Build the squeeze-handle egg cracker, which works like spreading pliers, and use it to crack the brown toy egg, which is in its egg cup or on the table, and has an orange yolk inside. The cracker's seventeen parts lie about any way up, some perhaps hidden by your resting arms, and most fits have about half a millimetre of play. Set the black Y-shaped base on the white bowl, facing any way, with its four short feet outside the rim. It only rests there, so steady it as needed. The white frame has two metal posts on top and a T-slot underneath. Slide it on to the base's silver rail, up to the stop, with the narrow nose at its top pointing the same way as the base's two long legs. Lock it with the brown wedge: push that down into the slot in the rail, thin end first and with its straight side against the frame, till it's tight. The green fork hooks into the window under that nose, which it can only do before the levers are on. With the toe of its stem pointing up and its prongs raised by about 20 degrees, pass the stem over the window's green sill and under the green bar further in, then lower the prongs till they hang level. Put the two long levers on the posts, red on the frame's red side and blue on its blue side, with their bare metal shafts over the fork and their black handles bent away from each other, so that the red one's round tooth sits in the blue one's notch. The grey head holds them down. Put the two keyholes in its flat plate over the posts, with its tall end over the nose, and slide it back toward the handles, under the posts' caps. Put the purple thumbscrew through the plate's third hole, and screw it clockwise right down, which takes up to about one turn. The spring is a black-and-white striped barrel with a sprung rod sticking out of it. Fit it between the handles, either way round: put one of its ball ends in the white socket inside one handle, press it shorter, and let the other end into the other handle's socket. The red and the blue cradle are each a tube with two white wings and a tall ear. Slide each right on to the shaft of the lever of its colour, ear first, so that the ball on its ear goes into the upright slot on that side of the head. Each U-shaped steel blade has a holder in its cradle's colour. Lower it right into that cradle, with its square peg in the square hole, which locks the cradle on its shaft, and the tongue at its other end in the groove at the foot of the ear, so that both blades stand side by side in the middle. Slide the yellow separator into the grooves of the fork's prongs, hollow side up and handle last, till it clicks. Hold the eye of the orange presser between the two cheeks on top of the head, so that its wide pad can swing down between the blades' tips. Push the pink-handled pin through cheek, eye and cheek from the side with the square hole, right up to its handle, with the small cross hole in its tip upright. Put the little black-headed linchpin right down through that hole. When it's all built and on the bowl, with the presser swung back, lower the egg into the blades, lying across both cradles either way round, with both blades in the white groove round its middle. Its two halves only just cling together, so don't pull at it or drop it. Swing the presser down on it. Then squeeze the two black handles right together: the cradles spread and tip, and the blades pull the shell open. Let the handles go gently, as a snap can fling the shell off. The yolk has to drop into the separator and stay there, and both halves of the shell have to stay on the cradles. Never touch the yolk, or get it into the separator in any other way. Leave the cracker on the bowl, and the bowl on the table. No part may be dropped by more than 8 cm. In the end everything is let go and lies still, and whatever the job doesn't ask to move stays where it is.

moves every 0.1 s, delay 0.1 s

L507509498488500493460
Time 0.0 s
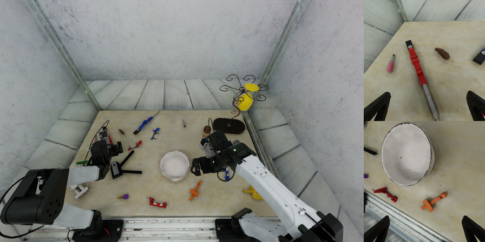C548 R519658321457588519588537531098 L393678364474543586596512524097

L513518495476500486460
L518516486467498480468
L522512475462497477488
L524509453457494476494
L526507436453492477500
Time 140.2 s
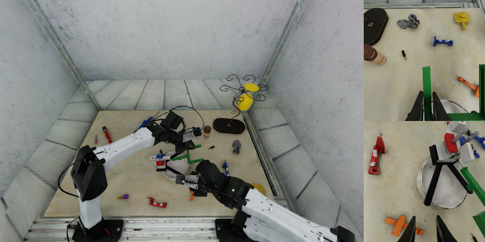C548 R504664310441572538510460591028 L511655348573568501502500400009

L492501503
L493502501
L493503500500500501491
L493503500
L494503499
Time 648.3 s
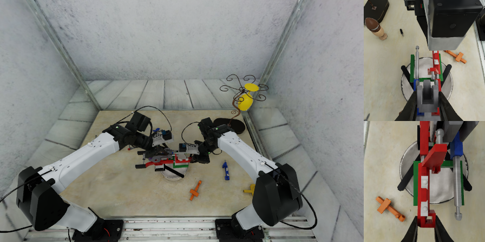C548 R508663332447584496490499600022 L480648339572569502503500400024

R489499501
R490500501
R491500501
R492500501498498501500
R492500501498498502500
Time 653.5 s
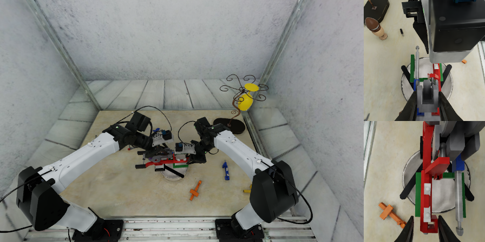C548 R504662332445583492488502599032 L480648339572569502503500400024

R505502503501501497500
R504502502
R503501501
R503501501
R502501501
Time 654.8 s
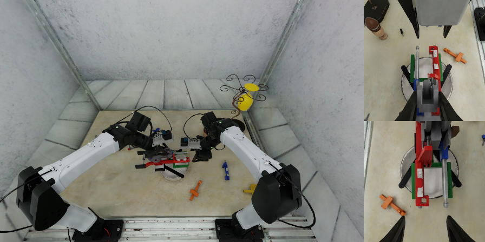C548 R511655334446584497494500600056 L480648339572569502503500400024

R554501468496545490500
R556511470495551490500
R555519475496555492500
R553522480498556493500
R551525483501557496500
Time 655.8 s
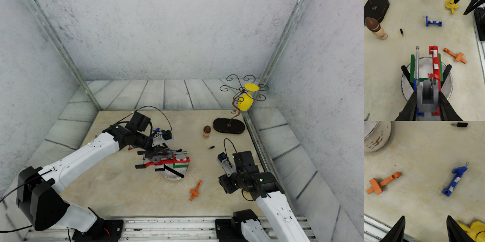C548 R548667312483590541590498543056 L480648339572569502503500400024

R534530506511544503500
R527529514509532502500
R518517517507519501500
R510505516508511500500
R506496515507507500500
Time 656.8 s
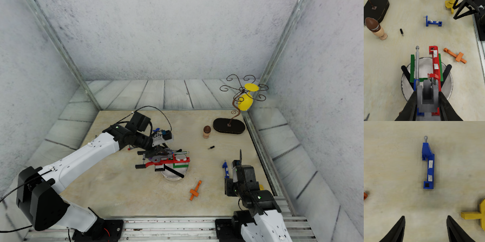C548 R558678312499585553600501500056 L480648339572569502503500400024

R505500506503504498500
R504500506503503498500
R505500506503504498500
R505499506503503499500
R504499506503503499500
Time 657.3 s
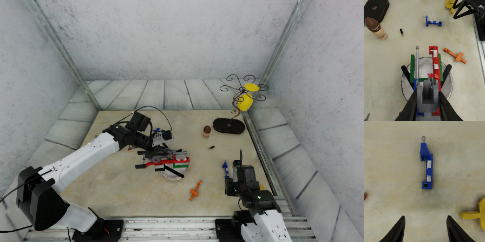C548 R559679312500585552600500499056 L480648339572569502503500400024

R504499506503503499500
R503499506503502499500
R504499506503503499500
R504499506504503499500
R503499506504502499500
R504499506504502499500
R504499506503503499500
R503499506503502499500
R503499506503502499500
R503499506504502499500
R503499506504502499500
R503499506504503499500
R504512512504503499500
R505524518504503499500
R506527519503503498500
R505522522505502499500
R504513525508501499500
R504511524509501499500
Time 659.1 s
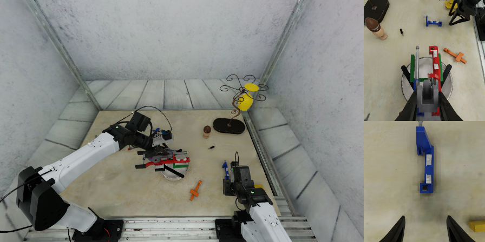C548 R559689314501587549600500498056 L480648339572569502503500400024

R503509522508501499500
R503507519508501499500
R503505517507501499500
R503504516507501499500
R503504514506501499500
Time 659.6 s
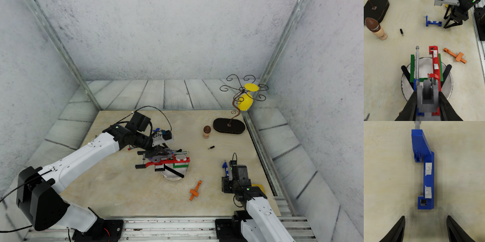C548 R560693319502586551600499498056 L480648339572569502503500400024

R503505513505501499500
R503505512505501499500
R503502510505501499500
R503500508505501499500
R503501504503502499500
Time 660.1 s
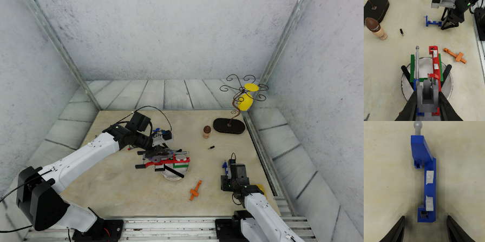C548 R560695321502585552600499498056 L480648339572569502503500400024

R503502503503502499500
R503502502503502499500
R503502502502502499500
R503502501
R503502501
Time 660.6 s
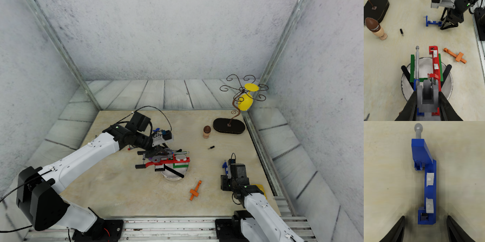C548 R560695322502585553600499498056 L480648339572569502503500400025

R504501501
R504501501
R504502501
R503502501
R503502501
R503501501
R503501501
R503501501
R503502501
R503502501
R503502501
R502501501
R503502500
R503502500
R503502500
R503502499
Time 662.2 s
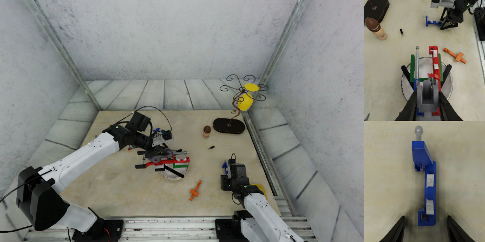C548 R560695322502584554600499498056 L480648339572569502503500400025

R503501499
R503502499501501500460
R503502499501501500460
R502502499500501499463
R501502498499501499479
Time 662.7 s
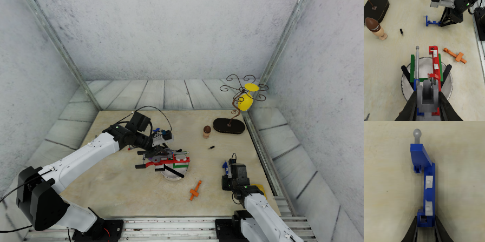C548 R560695323502584555600500498022 L480648339572569502503500400025

R501502498499501499479
R502502498500501499479
R502502498
R502502498
R502502498
R502502498
R502502498
R502502498
R502502498
R502502498
R502502498
R502502498
R502502498
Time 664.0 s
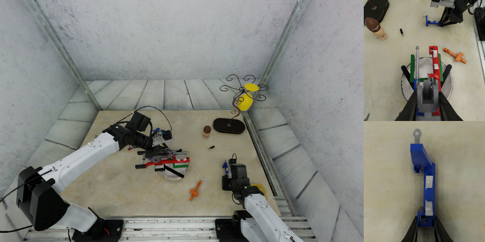C548 R560695323502583555600500497021 L480648339572569502503500400025

R502502497
R502502497
R502502497
R501502497
R501502497
R502502497
R501502497
R501502497
R501502497
R501502497
R501488497
R501474497
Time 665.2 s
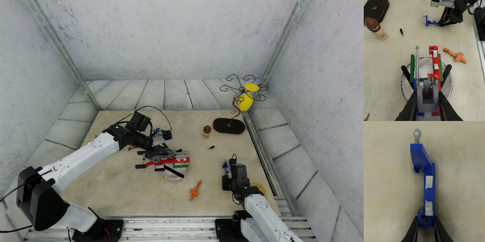C548 R560695323502583556600499497021 L480648339572569502503500400025

R498463500496495499490
R493454507496488498490
R487459510492475496490
R481466510488463495490
R476473510485454495490
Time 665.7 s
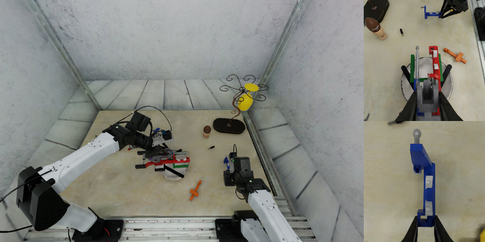C548 R560682325501585552599494509021 L480648339572569502503500400025

R474473513487448497490
R472472515490445500490
R471469517493444503490
R470470517495443506490
R470472517496443508490
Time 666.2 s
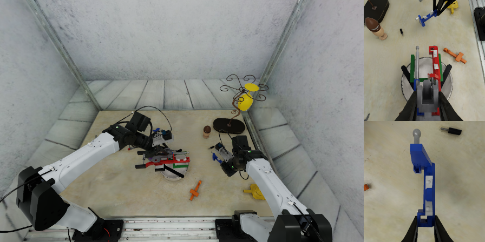C548 R552675332483594529577495563021 L480648339572569502503500400025

R470473517498444512490
R470474517499444515490
R470475517502445518490
R469476516504445520490
R465479510504456519490
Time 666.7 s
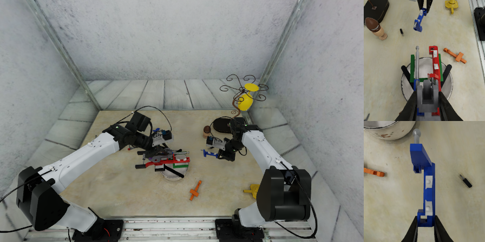C548 R545668342463592508523501597021 L480648339572569502503500400025

R461481504503467518490
R469484496501480514490
R476486494500489511490
R485488495499495509490
R489489497499497508490
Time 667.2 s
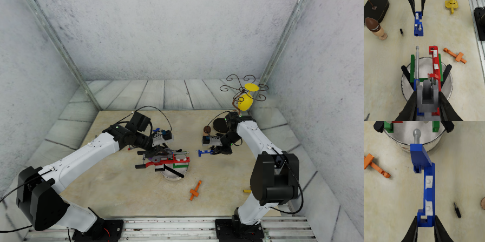C548 R538665344453588497491498600021 L480648339572569502503500400025

R489489497498498508490
R489489497498498507490
R490489497498498507490
R490490497498498507490
R490489498498498507490
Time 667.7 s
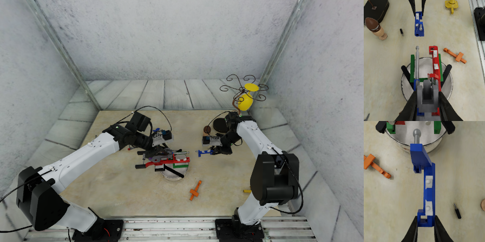C548 R537665344452588497490498599021 L480648339572569502503500400025

R490489498499499507490
R490489498498499507490
R490490498498499507490
R490490498498499507490
R490490498498499507490
R490490498499499507490
R490490498498499507490
R491491498499499506490
R492492499499499506490
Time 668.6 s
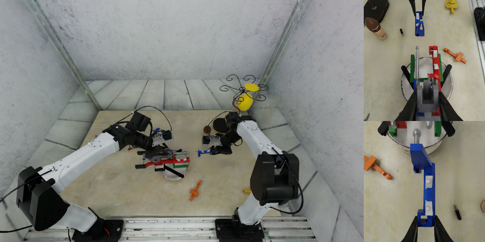C548 R537665344451587496490498599021 L480648339572569502503500400025

R492492499499499505490
R492493499499499505490
R493493499499499505490
R493493499499499505490
R493493499499499505490
R493493499499499505490
R493493499499499505490
R494494499499499504490
R496497499499499503490
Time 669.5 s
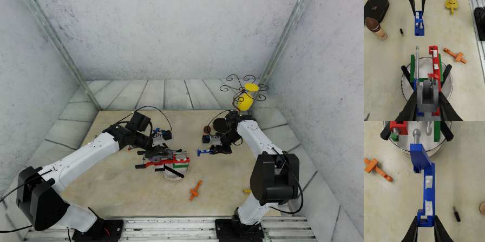C548 R536663344449586496489498599022 L480648339572569502503500400025

R497499499
R498499499
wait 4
R497501499
R494503499499501500490
R492504498
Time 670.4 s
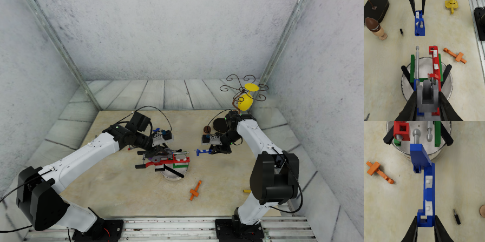C548 R534662343447585495488499599022 L480648339572569502503500400025

R492506499499502499490
R494506499499503499490
R497506500499503499490
R500505500499503499490
R501504500500503499490
